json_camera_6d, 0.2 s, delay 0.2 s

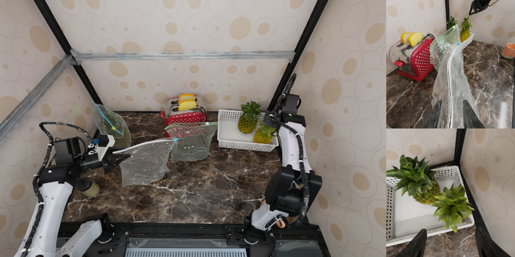R 384 -37 819, 24 -3 97, 95 23 -23, 63. L -265 96 677, 81 -18 56, 51 68 -52, 26. Camera 878, -1 -64 -77
{"right": {"position": [0.384, -0.037, 0.819], "rotation": [0.218, -0.972, -0.089, 0.946, 0.233, -0.226], "gripper": 0.063}, "left": {"position": [-0.265, 0.096, 0.677], "rotation": [0.293, -0.709, -0.641, 0.514, 0.682, -0.520], "gripper": 0.026}}

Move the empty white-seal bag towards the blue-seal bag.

{"right": {"position": [0.384, -0.037, 0.819], "rotation": [0.218, -0.972, -0.089, 0.946, 0.233, -0.226], "gripper": 0.063}, "left": {"position": [-0.307, 0.104, 0.680], "rotation": [0.207, -0.801, -0.562, 0.765, 0.491, -0.418], "gripper": 0.012}}
